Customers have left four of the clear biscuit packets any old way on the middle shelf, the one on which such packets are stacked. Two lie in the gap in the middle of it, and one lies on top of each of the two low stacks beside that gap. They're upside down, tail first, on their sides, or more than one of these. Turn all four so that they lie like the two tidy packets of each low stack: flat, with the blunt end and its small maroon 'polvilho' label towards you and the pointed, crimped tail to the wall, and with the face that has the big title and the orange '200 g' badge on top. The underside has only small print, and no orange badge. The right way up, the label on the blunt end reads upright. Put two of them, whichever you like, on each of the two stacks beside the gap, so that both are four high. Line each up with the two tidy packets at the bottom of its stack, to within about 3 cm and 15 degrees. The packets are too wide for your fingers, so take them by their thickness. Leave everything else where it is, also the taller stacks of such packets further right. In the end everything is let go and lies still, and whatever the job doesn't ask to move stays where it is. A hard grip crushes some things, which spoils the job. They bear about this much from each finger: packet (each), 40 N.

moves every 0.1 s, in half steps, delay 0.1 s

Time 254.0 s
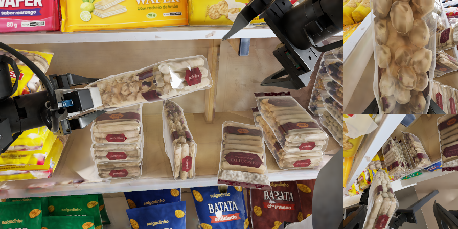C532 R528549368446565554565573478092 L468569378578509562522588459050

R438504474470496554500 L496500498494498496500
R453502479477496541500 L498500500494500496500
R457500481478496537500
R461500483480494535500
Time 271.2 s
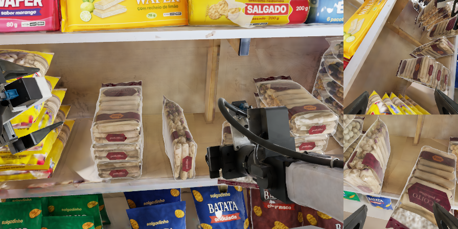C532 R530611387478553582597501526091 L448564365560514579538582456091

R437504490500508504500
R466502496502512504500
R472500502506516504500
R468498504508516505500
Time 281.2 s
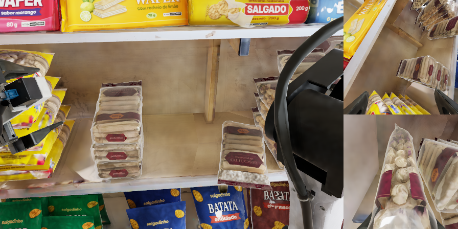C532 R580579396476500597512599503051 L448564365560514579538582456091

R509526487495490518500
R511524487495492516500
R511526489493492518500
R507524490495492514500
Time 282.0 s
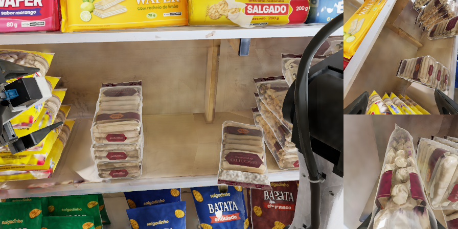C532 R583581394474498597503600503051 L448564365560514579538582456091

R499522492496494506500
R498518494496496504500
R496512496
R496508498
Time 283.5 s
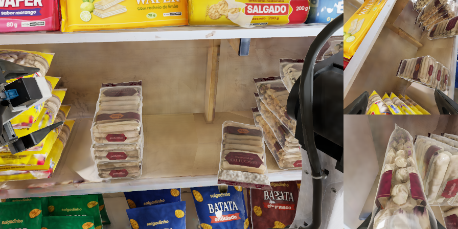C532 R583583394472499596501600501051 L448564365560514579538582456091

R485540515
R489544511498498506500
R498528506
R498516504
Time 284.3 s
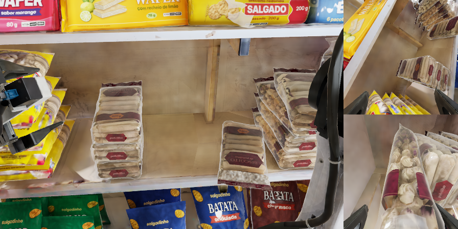C532 R582589395470498595503600503090 L448564365560514579538582456091

R496508504498502506500
R498506502498502506500
R498504500
R497504488496504498500
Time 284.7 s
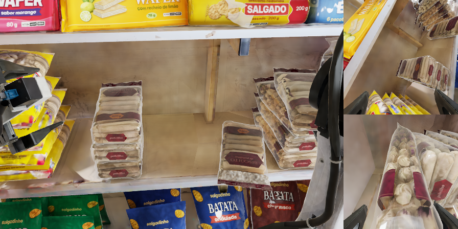C532 R581590396470499595501600502091 L448564365560514579538582456091

R492506475495508492500
R490498463497512482500
R493486459502514470500
R499488458500516468500
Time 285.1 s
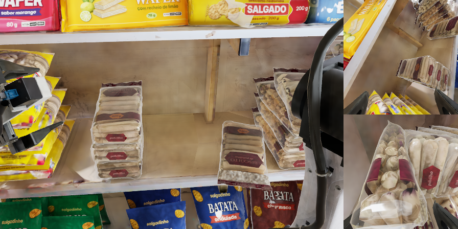C532 R579592392472504596497600495091 L448564365560514579538582456091

R499490458500516468500
R499490458500514464500
R499492460500514466500
R499494460498514466500
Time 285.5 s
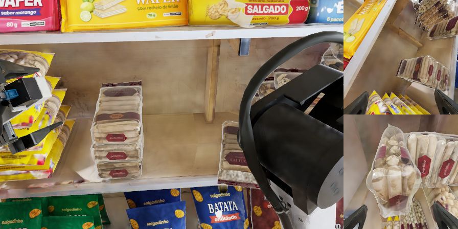C532 R577592385481510598504599491091 L448564365560514579538582456091

R497494458498514468500
R500492470507504424494
R503492484514492383494
R504496494516484355487
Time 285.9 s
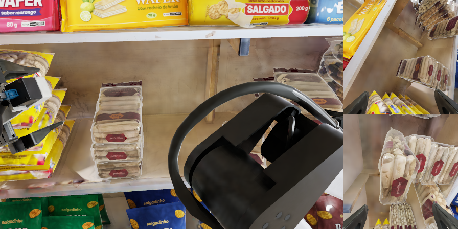C532 R577592380488514598524597490088 L448564365560514579538582456091

R504500494515480341488
R504498494517480335493
R504494496517478329500
R509492515515484369500
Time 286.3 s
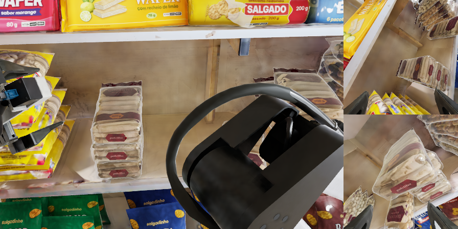C532 R577592380488515598582557501075 L448564365560514579538582456091

R512492533510490412500
R515494551505494448500
R518496559502498468500
R521490542503502478500
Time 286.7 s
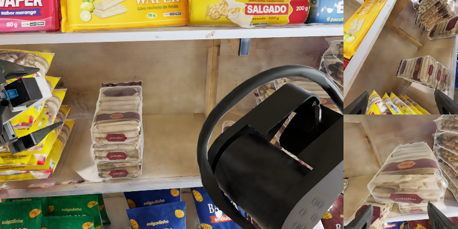C532 R577593386488515598598515510075 L448564365560514579538582456091

R523482542503504482500
R521476542505502482500
R521476545505500482500
R518476533505502486500
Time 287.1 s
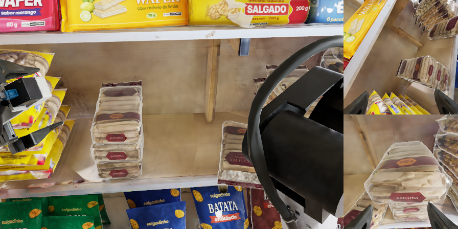C532 R579594392489516598599509510075 L448564365560514579538582456091

R516476529505502486500
R514474527505500486500
R514474527505500486500
R512474527507498486500
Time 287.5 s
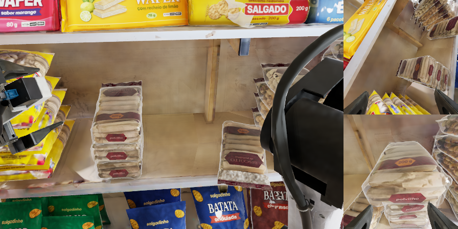C532 R580594396490517598599507509075 L448564365560514579538582456091

R512474527507498486500
R512474525507498488500
R511474523507498488500
R509474517505498488500
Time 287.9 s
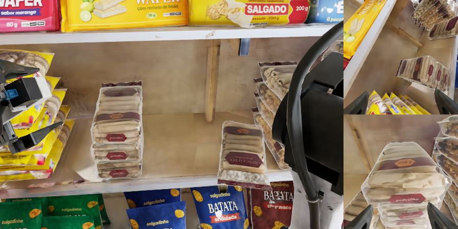C532 R581594399490517598599504510075 L448564365560514579538582456091

R509474513505498490500
R507474511505500490500
R507476509505500492500
R507476509505498492500
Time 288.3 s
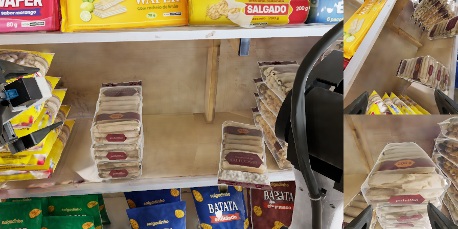C532 R581594400490517598599503510075 L448564365560514579538582456091

R507476509507498492500
R506480506505498492500
R502488502
R502494502
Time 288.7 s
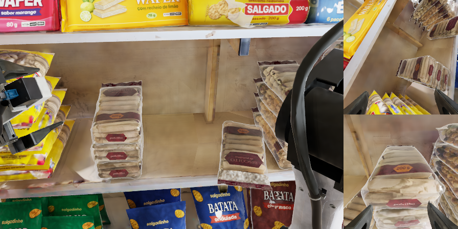C532 R582591401490516598600500510075 L448564365560514579538582456091

R500496500
hold
hold
hold
R501494478502500500517 L506482502
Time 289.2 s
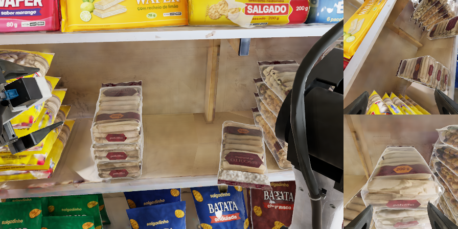C532 R582591401490516598600499510075 L448564365560514579538582456091

R503492454500500500517 L512464503
R475500450492504493509 L518436507502502498500
R445516458485506485500 L521420509
R450522473487506485500 L515442509
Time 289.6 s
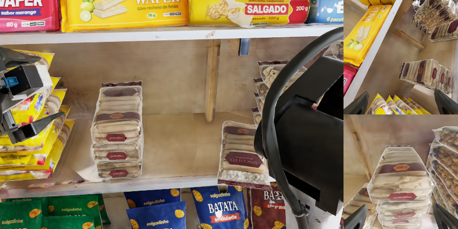C532 R581589396492518598600499508091 L450557365561513578536583457091

R449538483481512481500 L511450509496498496500
R445554486471518480500 L511454509496498496500
R453552487475518480500 L509458509
R465548482474522474500 L506474506
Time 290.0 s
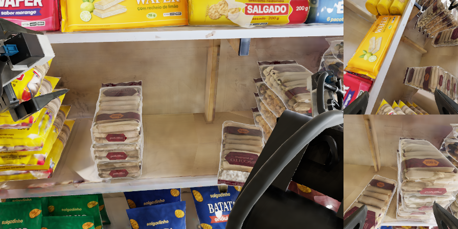C532 R568591394493528596599490510091 L453548367563512577536583457091

R462562475468524474500 L502490504
R473554478472522476500 L502494502
R480550473474524472500 L502494500
R476558464468526472500 L502494500
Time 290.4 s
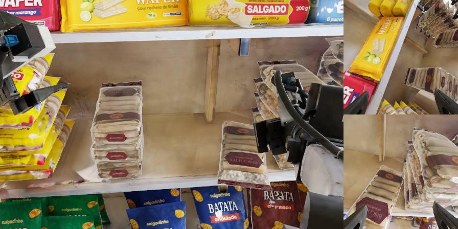C532 R557595391500540592597479510091 L453547367562513577537582457091

R482546471474522476500 L502496500
R492534467478526472500
R487532461476526470500
R490520467483522477500
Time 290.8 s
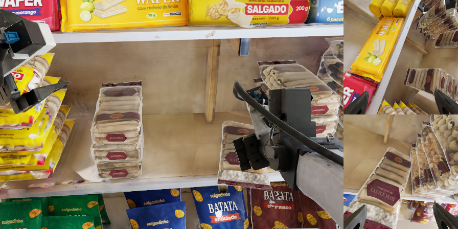C532 R548604385507555583593467514091 L454546367562513577537582457091

R496512468490526473500
R489520461486524469500
R492518467490522475500
R496516472496524472500
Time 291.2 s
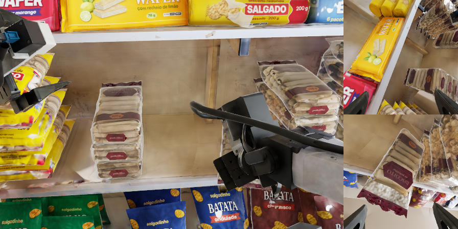C532 R540609378517565574586454521091 L454546367562513577538582456091

R490520465496522468500
R494514476502520476500
R493516484508522474500
R485522483508520470500
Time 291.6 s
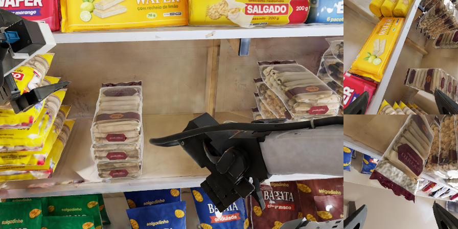C532 R537615371531568567576441525091 L454546367562513577538582456091

R473534488507520460500
R470536498511522461500
R463530518520522465500
R460528529522520465500
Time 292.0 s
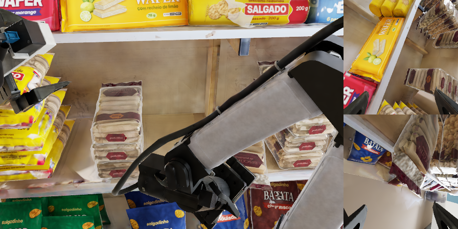C532 R531623369552561560558424527091 L454546367562513577538582456091

R463526540522518463500
R465522548523516461500
R476510555522512463500
R486502557522508469500
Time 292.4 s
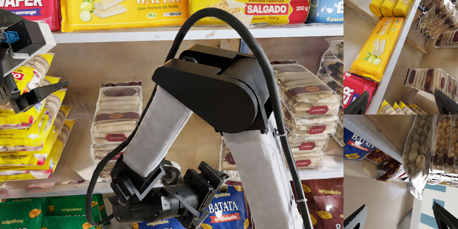C532 R524628374570544556539410521091 L454546367562513577538582456091

R496496554520506473500
R501496538517502483500
R506498530515500487500
R510494527511500487500
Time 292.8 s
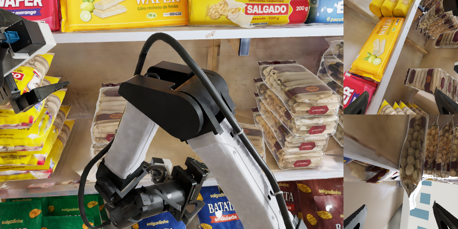C532 R522628380577531555527405515091 L454546367562513577538582456091

R512496529509502487500
R512498525507500486500
R510498525507500486500
R511498523505500486500
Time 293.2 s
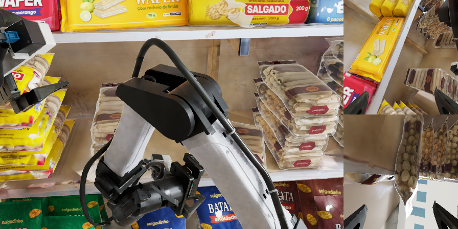C532 R522627384580525555522403513091 L454546367562513577538582456091

R511500523505500488500
R511500517505500490500
R509502511505498492500
R510502507504498494500
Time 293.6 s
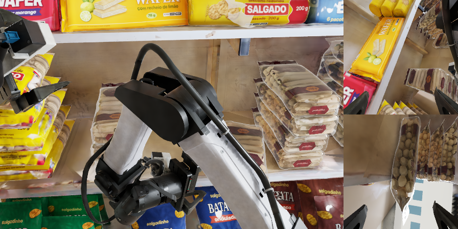C532 R522627386581522554518402512091 L454546367562513577538582456091

R510502505504498494500
R512502505502498494500
R512504505
R510504503
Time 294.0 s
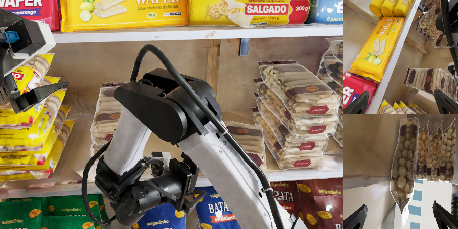C532 R522626387581520555517402511091 L454546367562513577538582456091

R508502501
R506502498
R506500496
R506502496
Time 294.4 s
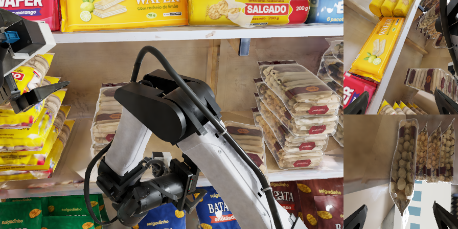C532 R522627388581519556516402510091 L454546367562513577538582456091

R504502496
hold
hold
hold
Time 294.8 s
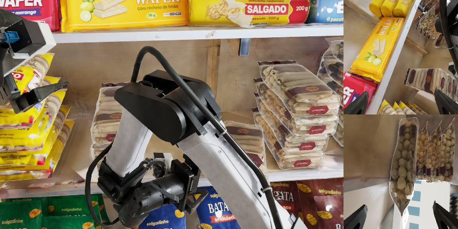C532 R523627387581518556515402511091 L454546367562513577538582456091

hold
R516502499
R534502496
R546500505
R545494517
R538486531
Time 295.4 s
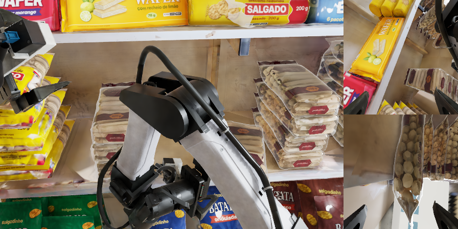C532 R530630386582518554515402511091 L454546367562513577538582456091

R534482536500494500500
R520478531498492496494
R509476523495492492494
R497476516496492494487
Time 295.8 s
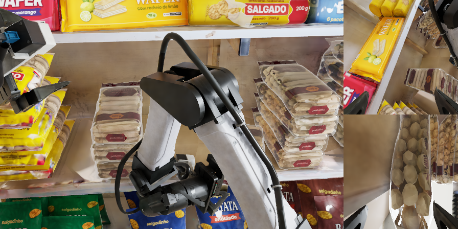C532 R537631390582519553517402510088 L454546367562513577538582456091

R495478514500494498487
R493478512502496502487
R493482510504498504487
R491486507504498504487
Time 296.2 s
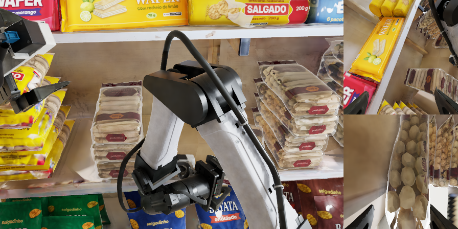C532 R537630391582518555513402512069 L454546367562513577538582456091

R494490506502500504487
R494494502502500504487
R496498500500502504487
R498502500500502504487
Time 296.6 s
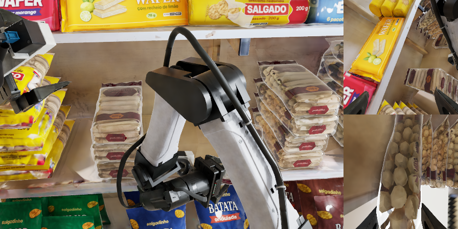C532 R536628392581517556513401511053 L454546367562513577538582456091

R498502500500502504487
R498502500500502502487
R498500498500502502494
R498502500500502502494
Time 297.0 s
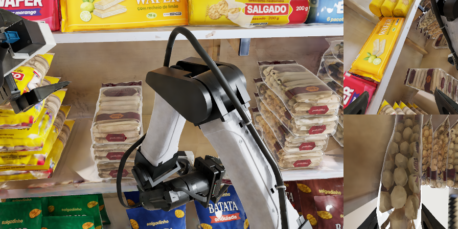C532 R536628392581517556513402511051 L454546367562513577538582456091

R498484498500502502494
R498466498500502502504
R498444498
R496426502506498502500
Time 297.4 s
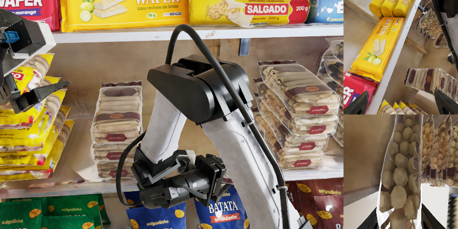C532 R537627390582520553514402514051 L454546367562513577538582456091

R491412509512494501500
R489406513514492501500
R487432515514492501500
R487458517516490501500
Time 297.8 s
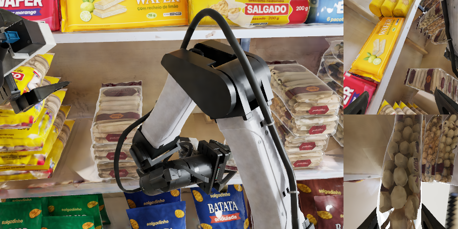C532 R538616389583522550516403516051 L454546367562513577538582456091

R487476517514490497500
R487480515512490495500
R487478517512490497500
R487480517512490497500
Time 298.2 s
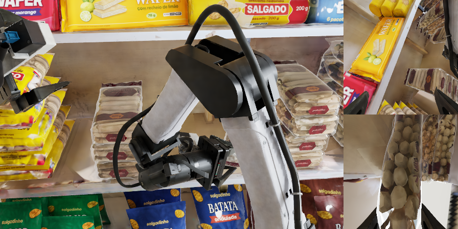C532 R538614389583523550517403515051 L454546367562513577538582456091

R489482517512490495500
R489482515510490495500
R491486513508492497500
R495492508504494496500
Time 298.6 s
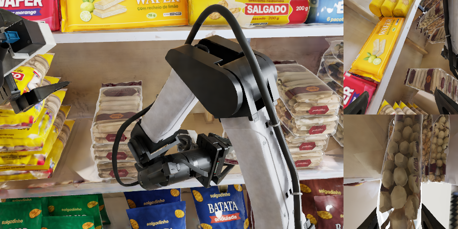C532 R537612390582520553517402512051 L454546367562513577538582456091

R498496504
hold
hold
hold
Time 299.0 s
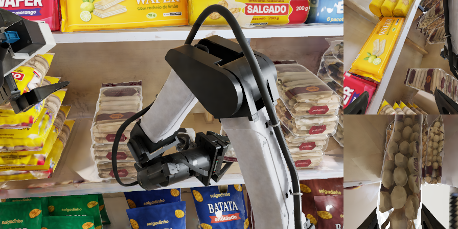C532 R536611391581518555515402510051 L454546367562513577538582456091

hold
R503492482492496501500
R506482466488492503500
R506470442478482505500
R505466426468476506500
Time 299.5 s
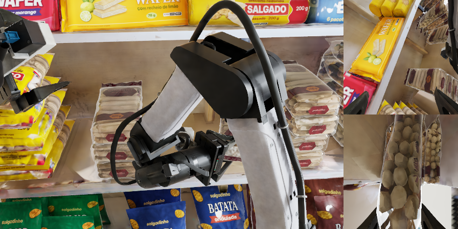C532 R535609389578520559517402511051 L454546367562513577538582456091

R497472424460468503500
R493482427456464503500
R488492435456462501500
R488498441456460501500
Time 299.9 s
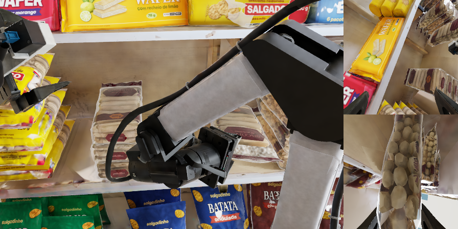C532 R533601379564533569522406525051 L454546367562513577538582456091

R485502447460458501500
R487504451460456501500
R485508457462454501500
R483510459464452502500
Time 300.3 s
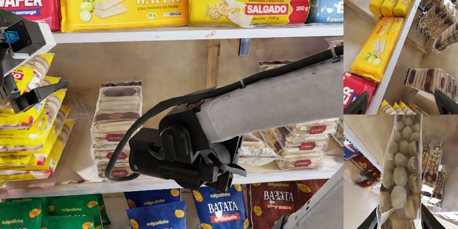C532 R529597371545548576521412543051 L454546367562513577538582456091

R481512461466450500500
R480514463468448500500
R476516464470448500500
R474516464470446500500
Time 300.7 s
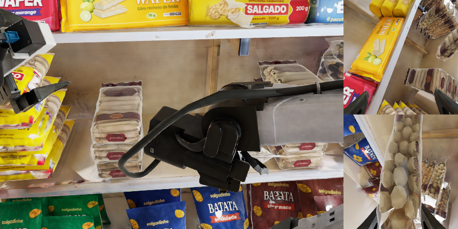C532 R526594366522559578517419556051 L454546367562513577538582456091

R468518466472444500500
R464518466474442502500
R460516467478440503500 L497502490488502495500
R458518469480440505500 L493506480477502488500
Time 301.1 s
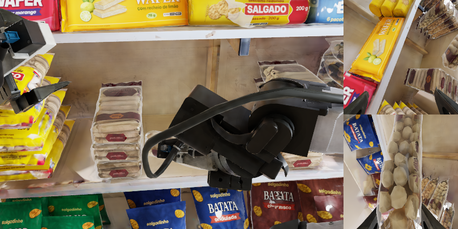C532 R522592361498566575507425566051 L454547367562514577538581455091

R450516475484440507500 L494500472473504484500
R441514478487438507500 L496496468475506482500
R433510484493436510500 L501492478457498453500
R431506487499436514500 L505488488439486424500
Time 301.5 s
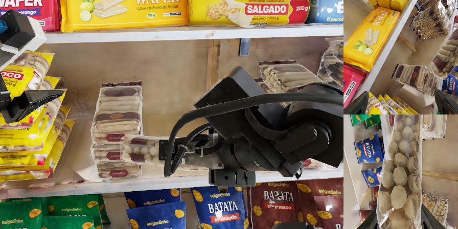C532 R517590360475566571499426568051 L452549363562523575546567441091

R430500493505436516500 L506490494419476398500
R428494497511436521500 L504492496404470383500
R426490501515434523500 L502492496396466377500
R426488501517434523500 L502492496392466373500
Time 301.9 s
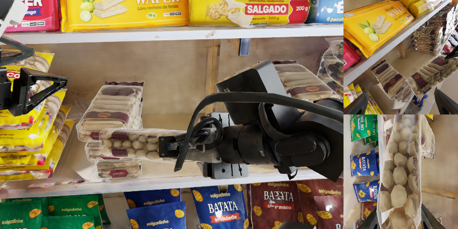C532 R511587364456557570495421561051 L452548362563523574573516433091

R430488501520432523500 L502492498390464372500
R434486500522432526500 L502494498390464370500
R440488498522430526500 L502494498390464370500
R444486492522430526500 L502494498390464370500
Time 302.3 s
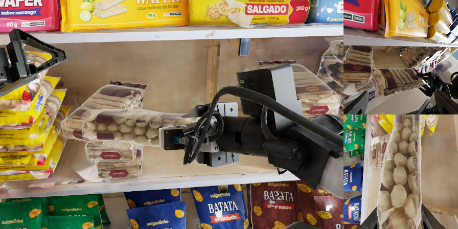C532 R505583371438540568495412548051 L452548362563524574569440460091

R455488485522432524500 L499524490414474400500
R463490478521436521500 L495552484437484430500
R470492472517440519500 L497574478457492453500
R472498466509450515500 L499582478468498464500
